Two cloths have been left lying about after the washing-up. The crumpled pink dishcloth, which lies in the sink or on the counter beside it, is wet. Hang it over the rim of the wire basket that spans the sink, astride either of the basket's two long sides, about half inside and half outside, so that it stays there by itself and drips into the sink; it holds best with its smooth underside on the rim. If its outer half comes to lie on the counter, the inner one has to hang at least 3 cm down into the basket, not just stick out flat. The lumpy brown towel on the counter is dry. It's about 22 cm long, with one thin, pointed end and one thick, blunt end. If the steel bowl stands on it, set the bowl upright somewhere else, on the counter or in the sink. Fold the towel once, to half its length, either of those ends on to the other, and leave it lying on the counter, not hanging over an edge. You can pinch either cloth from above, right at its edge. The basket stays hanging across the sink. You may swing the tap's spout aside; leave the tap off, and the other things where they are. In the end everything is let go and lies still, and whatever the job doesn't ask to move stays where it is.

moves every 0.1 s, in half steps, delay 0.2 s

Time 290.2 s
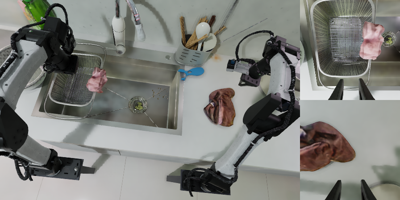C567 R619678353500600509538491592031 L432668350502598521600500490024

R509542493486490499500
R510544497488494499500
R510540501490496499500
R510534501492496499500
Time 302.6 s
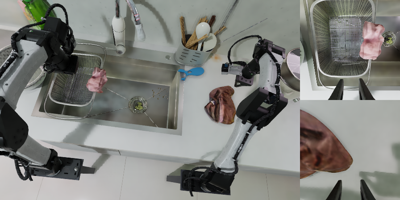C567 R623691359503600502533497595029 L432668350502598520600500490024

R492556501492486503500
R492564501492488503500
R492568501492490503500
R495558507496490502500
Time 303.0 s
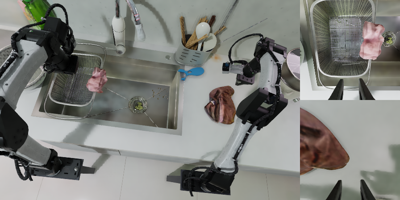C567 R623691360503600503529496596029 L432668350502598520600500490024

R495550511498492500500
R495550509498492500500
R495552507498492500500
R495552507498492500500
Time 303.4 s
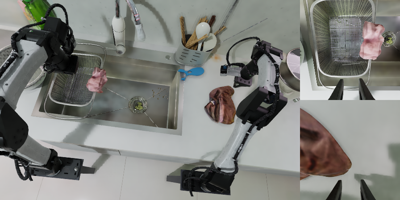C567 R623695359502600502529498596029 L432668350502598520600500490024

R495540509498492500500
R495530511500492500500
R495526509500492500500
R495526507498492500500
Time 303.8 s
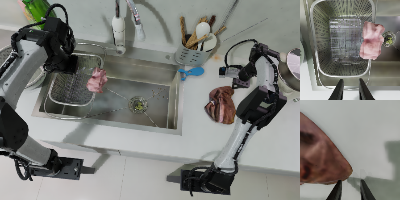C567 R623699359502600501529499596029 L432668350502598520600500490024

R495526507498492500500
R494526505498492500500
R494526505498492500500
R496526500496494502500
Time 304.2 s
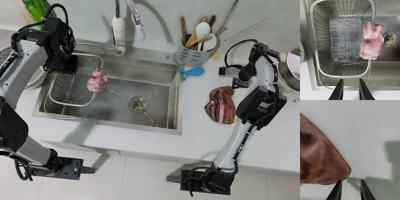C567 R623699360503600502528498596029 L432668350502598520600500490024

R498522498
R498520496
R500520496
R500518496
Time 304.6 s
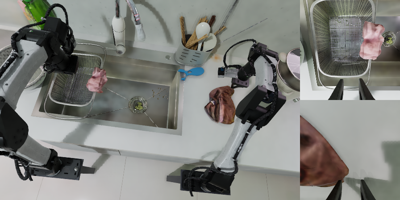C567 R622700360503600502525497597029 L432668350502598520600500490024

R500518496496502502486
R498518496496502502486
R500518498498502500492
R500518500
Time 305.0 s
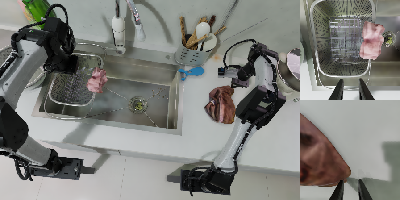C567 R622700360502600502524498597020 L432668350502598520600500490024

R500518502
R500516502
R500512502498502500484
R500510502498502500484
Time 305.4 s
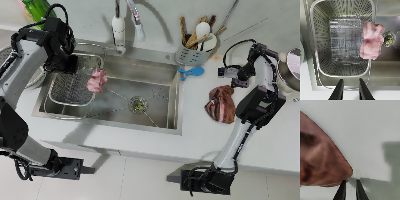C567 R622700360502600501524498597016 L432668350502598520600500490024

R500512500498502500492
R500510500498502500492
R500510500498502500492
R500510500
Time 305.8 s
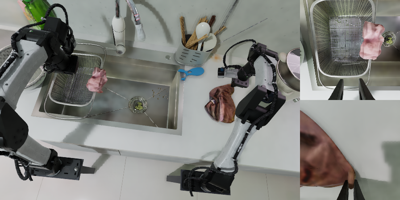C567 R622700360502600502524498597009 L432668350502598520600500490024

R500510500
R500508500
R500508500
R500500500500500500492
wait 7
R501458508510500497492
R503416514518500494492
R500386504533502489492
R495358494547502483492
R492340483560502480492
R503356510558502480492
R505374512562504480492
R502400504562504480492
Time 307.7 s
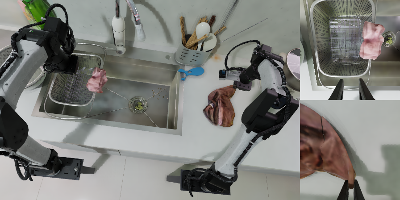C567 R619689353507599511524487596009 L432668350502598520600500490024

R494404479564504479492
R496388478574504476492
R498380484582504474493
R498392480582504476493
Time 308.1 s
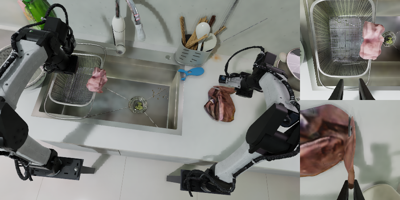C567 R616683346514595529522469592008 L432668350502598520600500490024

R496406476580504476493
R497426470578504476493
R499436466576504476493
R507434485566504481493
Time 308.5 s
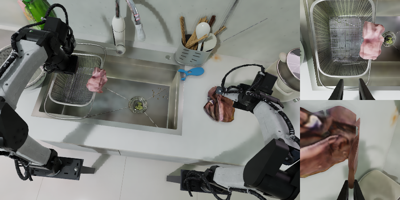C567 R611679335522582552518444581008 L432668350502598520600500490024

R510448497558504482493
R511464505555504484493
R508484495549504485493
R510468503543504488493
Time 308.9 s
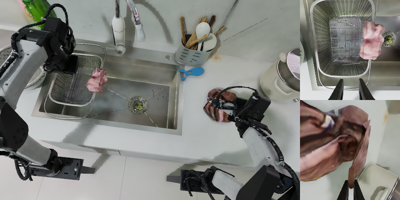C567 R609683327528570566514429569008 L432668350502598520600500490024

R515450513541502488493
R516442518541502490493
R513452511535502490493
R511458507531502493493
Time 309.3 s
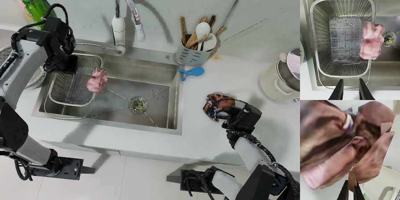C567 R607690322529566570513425565008 L432668350502598520600500490024

R513456511529502493493
R513454511529502493493
R511456511527502493493
R511460509525502493493
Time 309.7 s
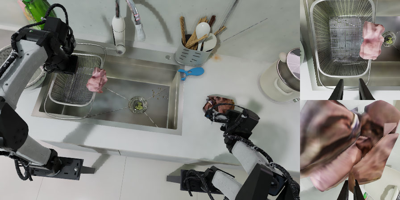C567 R607693321530563572513423562008 L432668350502598520600500490024

R511462509525502493493
R511464509523502494493
R511460511521502494493
R511460513520502496493
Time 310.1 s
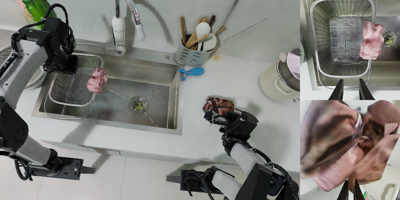C567 R607694319530561573512421560008 L432668350502598520600500490024

R511460513520502496493
R511460513520502496493
R511460513520502496493
R511460513520502496493
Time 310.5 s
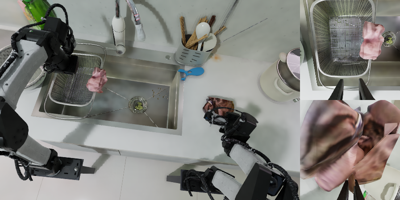C567 R607694319531560574512421560008 L432668350502598520600500490024

R511462513518502496493
R509466511516502496493
R505474510510502497493
R502488504
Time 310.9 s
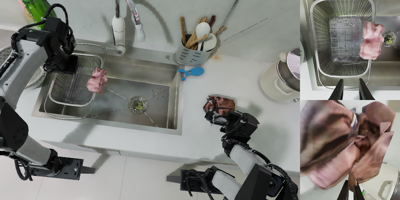C567 R608691320531556576511418556008 L432668350502598520600500490024

hold
hold
hold
hold
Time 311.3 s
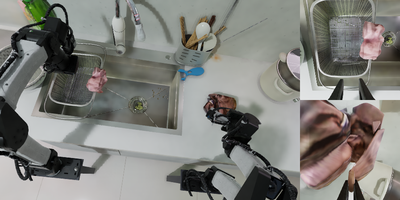C567 R608689321532553578510416553008 L432668350502598520600500490024

hold
hold
R494502484
R491504469
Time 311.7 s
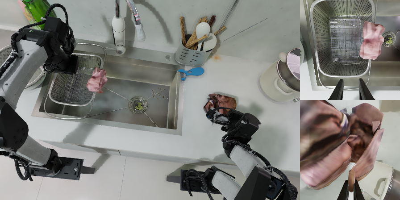C567 R608689321532553578511416553008 L432668350502598520600500490024

R485510453
R482522446494500503493
R488528457490498505493
R489528473490498505493
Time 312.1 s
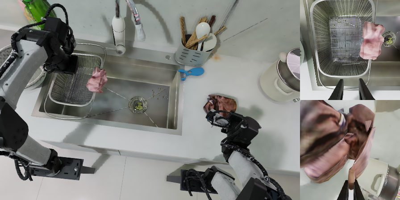C567 R607687318534549580510413549008 L432668350502598520600500490024

R491524487490496503517
R491522489490496503517
R491520491492496503513
R491520491492496503500
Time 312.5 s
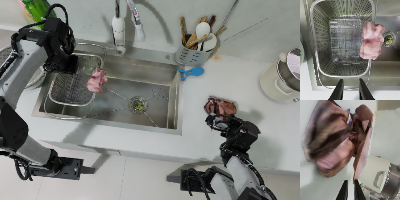C567 R606688314534550580511414549017 L432668350502598520600500490024

R493518493492496503500
R493514495494496501500
R492492481488496503500
R489472467482498506500
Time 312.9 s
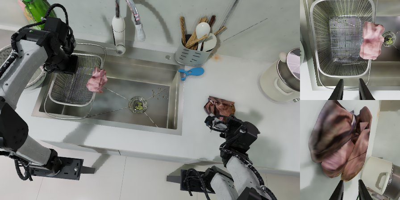C567 R606689314533552579511415551023 L432668350502598520600500490024

R493452471473500509500
R498444484463500514500
R501458490450500519500
R498472484444500522500
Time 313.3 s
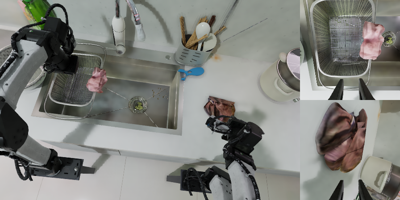C567 R605683311531557576512418556023 L432668350502598520600500490024

R498482484440500522500
R496482484440500520500
R497474490442500518506
R497474494441500516506
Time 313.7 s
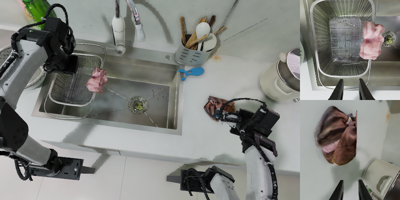C567 R606675313523576561520435573023 L432668350502598520600500490024

R494476497441498516507
R494478497439498516500
R493476495439498516506
R493476493439498514500
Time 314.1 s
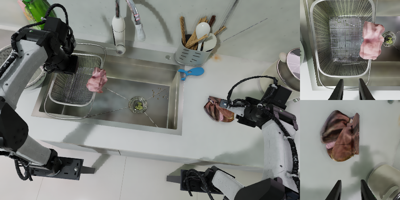C567 R607669317514590542524456587031 L432668350502598520600500490024

R491474489437498514506
R488474485435498517500
R487484475449498511500
R486496461460500506500
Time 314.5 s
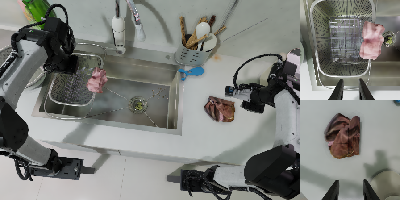C567 R608663323506597521524478595039 L432668350502598520600500490024

R485502453470500503500
R491500467478500500500
R496498478484500498500
R496498484486500497500
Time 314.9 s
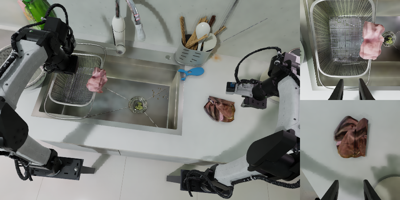C567 R607662322501600509524492597040 L432668350502598520600500490024

R497500486488502497500
R499504488490502499500
R499504492494502499500
hold
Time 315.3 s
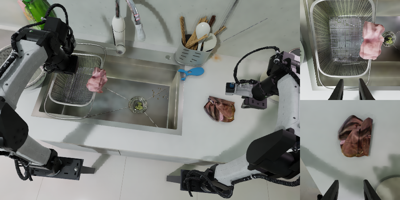C567 R606662320502600504523496597040 L432668350502598520600500490024

hold
hold
hold
hold
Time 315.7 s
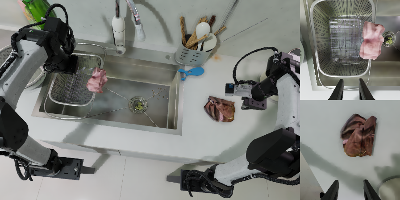C567 R606662319502600501524498597040 L432668350502598520600500490024

hold
hold
hold
hold
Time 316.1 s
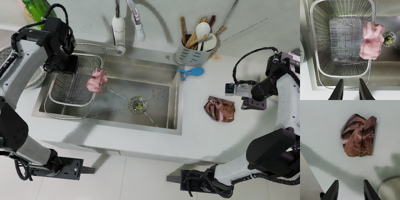C567 R606662319502600501524498597040 L432668350502598520600500490024

hold
hold
hold
hold
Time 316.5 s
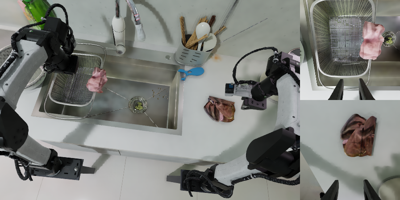C567 R606662319502600501524498597040 L432668350502598520600500490024

hold
hold
hold
hold
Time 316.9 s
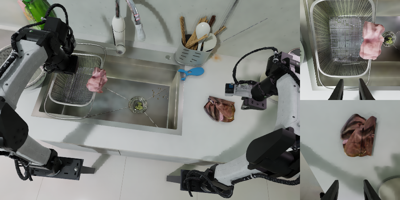C567 R606662319502600501524498597040 L432668350502598520600500490024

done
